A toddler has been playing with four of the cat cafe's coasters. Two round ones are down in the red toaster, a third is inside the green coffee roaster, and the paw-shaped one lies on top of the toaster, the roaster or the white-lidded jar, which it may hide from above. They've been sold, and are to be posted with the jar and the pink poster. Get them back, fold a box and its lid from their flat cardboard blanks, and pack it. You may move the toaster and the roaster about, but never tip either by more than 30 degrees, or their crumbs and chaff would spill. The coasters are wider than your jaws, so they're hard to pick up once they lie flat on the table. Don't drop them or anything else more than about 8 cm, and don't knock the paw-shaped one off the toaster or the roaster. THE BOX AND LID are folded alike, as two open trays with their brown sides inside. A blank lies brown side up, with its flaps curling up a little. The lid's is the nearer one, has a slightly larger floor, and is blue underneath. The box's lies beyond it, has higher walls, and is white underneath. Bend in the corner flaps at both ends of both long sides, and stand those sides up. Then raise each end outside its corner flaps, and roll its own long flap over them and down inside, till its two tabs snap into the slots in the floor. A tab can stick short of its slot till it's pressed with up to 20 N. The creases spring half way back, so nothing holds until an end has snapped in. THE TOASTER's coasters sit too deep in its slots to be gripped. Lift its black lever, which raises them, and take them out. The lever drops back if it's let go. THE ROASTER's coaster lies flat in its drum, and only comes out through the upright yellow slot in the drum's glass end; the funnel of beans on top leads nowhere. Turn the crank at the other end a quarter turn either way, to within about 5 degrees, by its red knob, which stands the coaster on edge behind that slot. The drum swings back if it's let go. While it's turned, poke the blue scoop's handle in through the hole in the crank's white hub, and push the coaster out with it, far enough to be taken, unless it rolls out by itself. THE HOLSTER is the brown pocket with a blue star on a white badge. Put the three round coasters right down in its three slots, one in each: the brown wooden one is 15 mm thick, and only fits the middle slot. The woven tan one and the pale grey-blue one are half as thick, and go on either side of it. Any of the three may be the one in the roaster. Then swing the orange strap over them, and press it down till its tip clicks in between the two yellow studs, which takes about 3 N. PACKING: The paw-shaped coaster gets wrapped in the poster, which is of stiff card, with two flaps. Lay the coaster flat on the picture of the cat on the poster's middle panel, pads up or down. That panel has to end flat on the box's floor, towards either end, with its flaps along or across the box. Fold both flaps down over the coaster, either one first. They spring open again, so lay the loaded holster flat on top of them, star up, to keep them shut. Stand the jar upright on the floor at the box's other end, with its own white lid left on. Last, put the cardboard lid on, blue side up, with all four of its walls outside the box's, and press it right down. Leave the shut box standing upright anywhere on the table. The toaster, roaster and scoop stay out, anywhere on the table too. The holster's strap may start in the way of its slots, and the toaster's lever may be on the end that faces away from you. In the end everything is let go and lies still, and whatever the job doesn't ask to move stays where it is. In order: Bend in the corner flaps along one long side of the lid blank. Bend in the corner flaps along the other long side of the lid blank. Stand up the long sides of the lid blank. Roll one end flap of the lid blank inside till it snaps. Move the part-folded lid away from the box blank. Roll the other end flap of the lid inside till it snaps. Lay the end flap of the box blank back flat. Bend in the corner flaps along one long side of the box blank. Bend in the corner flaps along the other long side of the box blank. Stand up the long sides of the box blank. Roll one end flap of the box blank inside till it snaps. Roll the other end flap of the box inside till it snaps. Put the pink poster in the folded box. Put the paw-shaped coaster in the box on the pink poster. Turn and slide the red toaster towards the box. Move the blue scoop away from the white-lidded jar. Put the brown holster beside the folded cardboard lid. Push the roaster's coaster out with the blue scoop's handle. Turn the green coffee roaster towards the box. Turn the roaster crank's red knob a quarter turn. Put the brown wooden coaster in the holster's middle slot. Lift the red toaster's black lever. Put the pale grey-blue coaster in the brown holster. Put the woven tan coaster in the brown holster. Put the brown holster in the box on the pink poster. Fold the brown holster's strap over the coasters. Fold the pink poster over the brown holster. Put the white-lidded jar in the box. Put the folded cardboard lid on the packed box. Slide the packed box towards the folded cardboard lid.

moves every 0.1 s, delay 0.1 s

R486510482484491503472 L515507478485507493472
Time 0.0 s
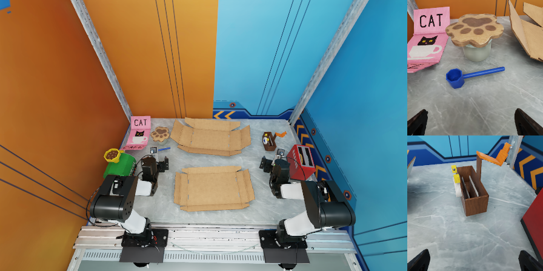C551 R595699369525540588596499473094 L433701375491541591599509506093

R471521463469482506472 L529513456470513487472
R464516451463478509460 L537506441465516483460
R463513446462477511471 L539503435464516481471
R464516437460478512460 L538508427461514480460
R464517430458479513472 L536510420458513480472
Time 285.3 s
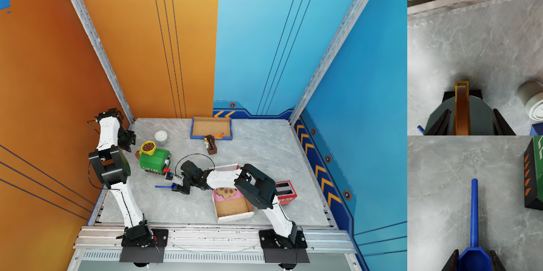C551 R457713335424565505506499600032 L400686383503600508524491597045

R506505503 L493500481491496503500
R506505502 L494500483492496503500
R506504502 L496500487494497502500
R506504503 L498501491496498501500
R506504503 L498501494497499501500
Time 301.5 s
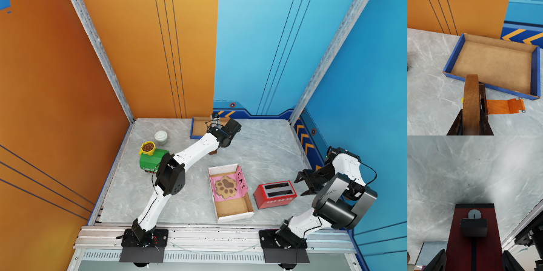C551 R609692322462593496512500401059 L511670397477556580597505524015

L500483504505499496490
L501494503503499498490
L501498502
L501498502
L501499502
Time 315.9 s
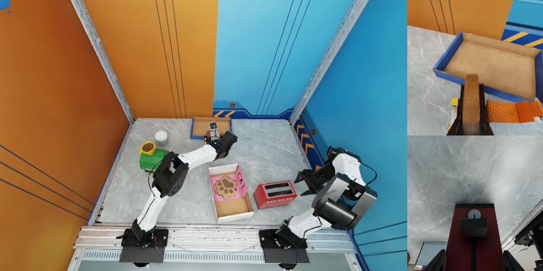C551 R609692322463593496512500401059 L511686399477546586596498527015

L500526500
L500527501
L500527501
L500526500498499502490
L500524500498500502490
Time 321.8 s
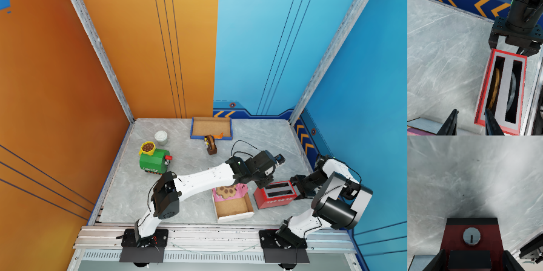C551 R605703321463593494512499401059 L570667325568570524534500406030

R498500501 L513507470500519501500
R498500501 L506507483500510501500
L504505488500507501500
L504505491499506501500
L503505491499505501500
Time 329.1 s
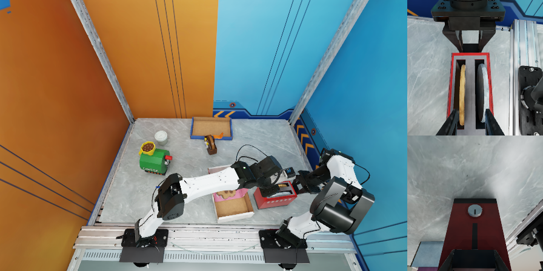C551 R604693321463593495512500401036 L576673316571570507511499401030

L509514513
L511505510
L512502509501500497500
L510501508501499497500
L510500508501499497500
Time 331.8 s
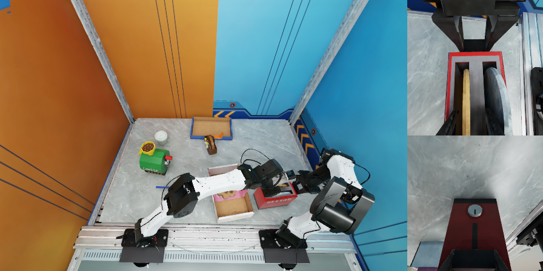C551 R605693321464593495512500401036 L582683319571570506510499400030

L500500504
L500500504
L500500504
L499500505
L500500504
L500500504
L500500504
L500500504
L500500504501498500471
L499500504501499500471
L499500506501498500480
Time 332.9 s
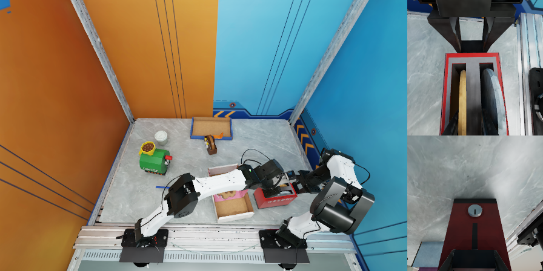C551 R605693321464593496511500401036 L582683318571570505509498400022

L499500505501498500480
L499500505501498500480
L499500505
L499500505
L499500505
L499500505
L499500505
L499500505
L499500505
L499500505
L499500505
L499500505
L499500504
L499500504
L499500504
L499500505501498500514
L499500504501499500510
L499500504501499500508
L499501498
L500502491497503501500
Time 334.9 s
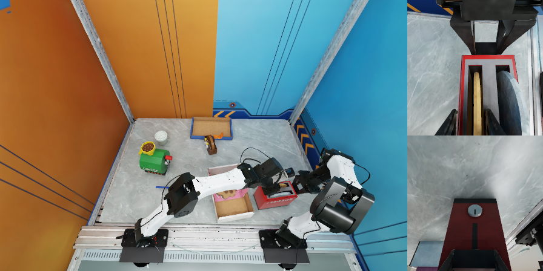C551 R604692321463593495513500401036 L582682323571569512514502401031

R501501502 L501503485496505501500
R501501502 L502503484496505501500
R501501502 L494491483496505501500
R501501502 L487479481496505500500
R501501502 L481469474496505500500
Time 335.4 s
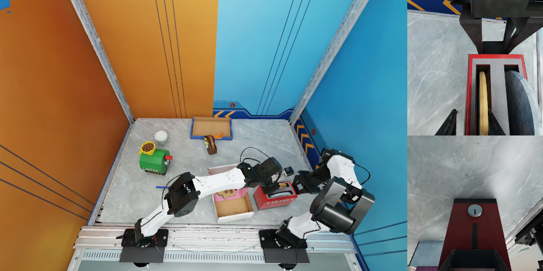C551 R604692320463593495513500401036 L582683324571569514516503401031

R501501502 L476460468496506500500
R501501502 L478457468496506499500
R501501502 L484461469496506498500
R501501502 L488475473495505500500
R501500502 L490489474495505502500
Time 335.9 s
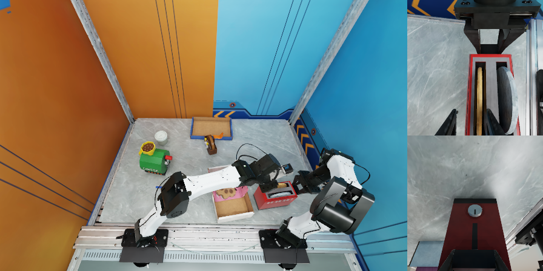C551 R604693321463593495513499401036 L577674323572568515516504401031

L491494474495506502500
L493492475495506501500
L494491475495506501500
L495488475495506500500
L495488475495506500500
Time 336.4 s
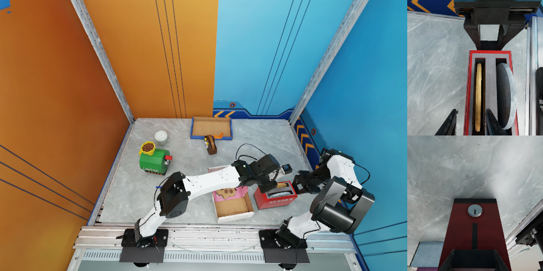C551 R604693321464593495512499401036 L576675323570570515517504402031

L495488475495506500500
L495488475495506500500
L495487475495506500500
L495487475495507500500
L496487475496507500500
L496487476496507499500
L496486476496507499500
L496486476496507499500
L500500500500500500500
hold
L501499496
L501500491498503500500
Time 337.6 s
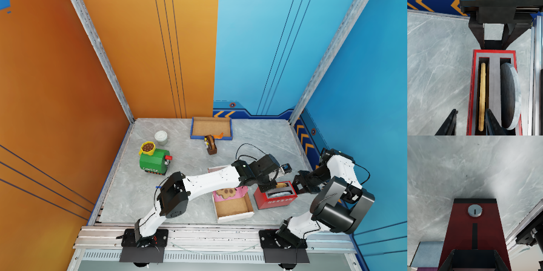C551 R604693321463593495512499401036 L576675324569570518519506402031

L501501491498503500500
L500500497499501500500
L500501500500500500500
L500501498
L500501496
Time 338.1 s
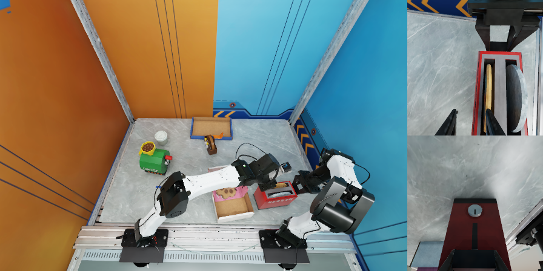C551 R604693321463593495512499401036 L576674326569569521521508403031

L500502492498503500500
L501502491497503500500
L501502490497503501500
L500503490497503501500
L500503490497503501500
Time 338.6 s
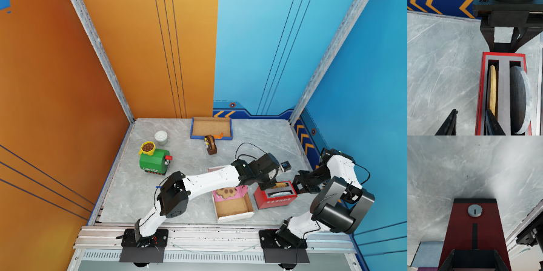C551 R605693321464593495512500401036 L576674327569568522523509403031

L500502490497504501500
L500502489497504501500
L500502490497504501500
L500502490497504501500
L500502489497504501500
L500501490497504501500
L500502490497504501500
L500499482495506500500
L499497476494508500500
L499495473493509500500
L499495473493508500500
L498494472493509501500
L497493471493508501500
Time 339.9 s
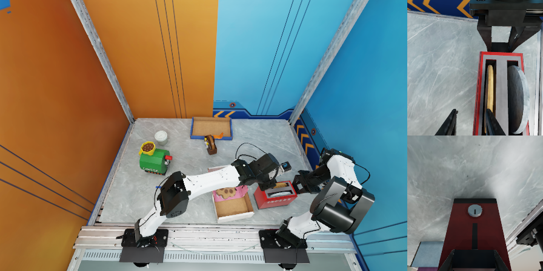C551 R605693321464593495512500401036 L576675326570569520521507403031

L496491470493509500500
L497489469494509500500
L497487468493509499500
L496486467493509499500
L496486470494509499500
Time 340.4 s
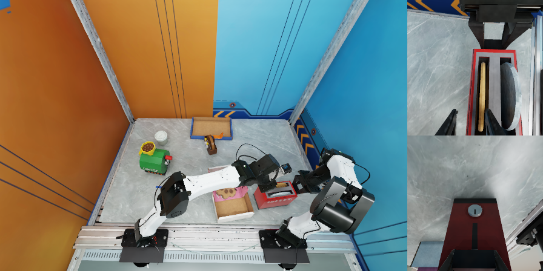C551 R605693321464593495512500401036 L576675324570570517518505402031

L495486473494508499500
L495485475495507499500
L494485476495507499500
L494485477496506499500
L494485477496506499500
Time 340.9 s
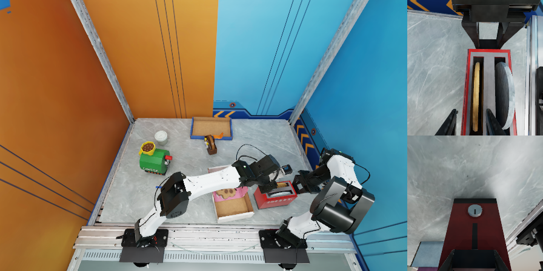C551 R605693321464593495512500401036 L576675322570570514517504401031

L494485477496506499500
L494485477496506499500
L494485477496506499500
L496485480496506499500
L498489487497504499500
L498496494
L499501498
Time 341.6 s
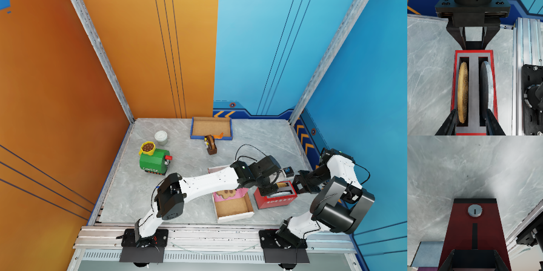C551 R605693321464593495512500401036 L575671317571570509512501401031

hold
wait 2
L505505493
L510511487
L514516485
L516521488
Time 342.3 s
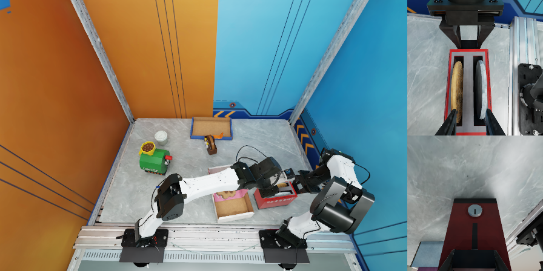C551 R605693321464593495512500401036 L575672314571570507510499401031

L513521498
L513526506501497501500
L513531509501497502500
L514534509501497502500
L512530509501497502500
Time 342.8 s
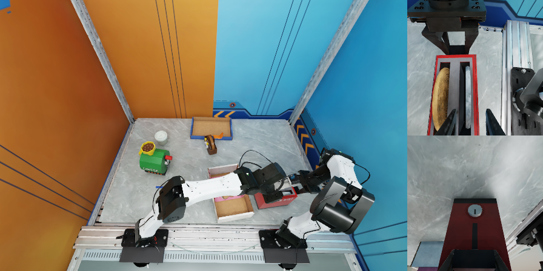C551 R605693321464593495512500401036 L578673310573569506509498400031

L511526509501497501500
L511523508
L512524508
L512527507
L512527507
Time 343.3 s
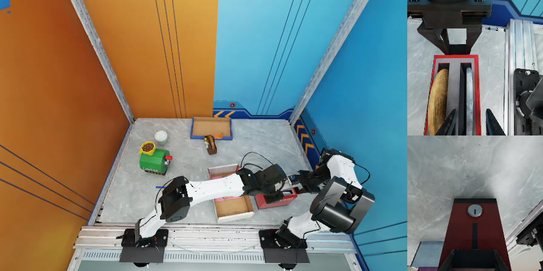C551 R605693321464593495512500401036 L580677311572569506510498401031

L511522507
L510517506
L509514506
L509512506
L509513506
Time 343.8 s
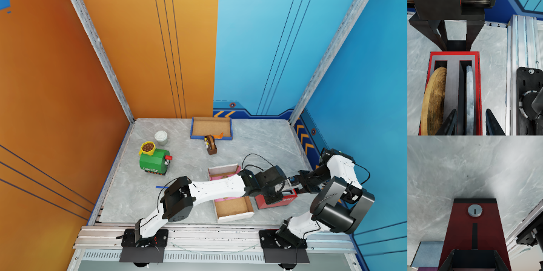C551 R605693321464593495512500401036 L581680311572570506511498401031

L509513506
L508513506
L508513506
L508513506
L508513506
L508513506
L507512505
L505507503
L504500502
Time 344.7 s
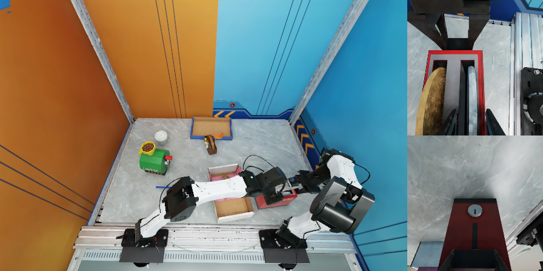C551 R605693321464593495512500401036 L582683312571570507512499401031

L504501502
L504501502
L504501502
L503502501
L503502501
L502502501
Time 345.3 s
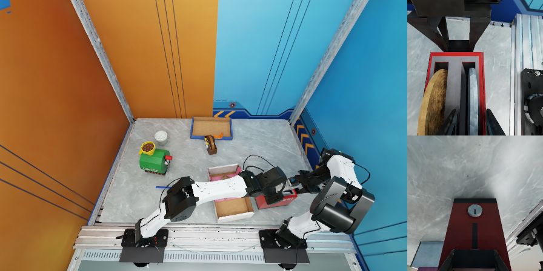C551 R605693321464593495512500401036 L582682312571570508512499401031

L502501501
L502501501
L502501501
L502501501
L502501501
L502501501
L502501501
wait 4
L501501500501500500470
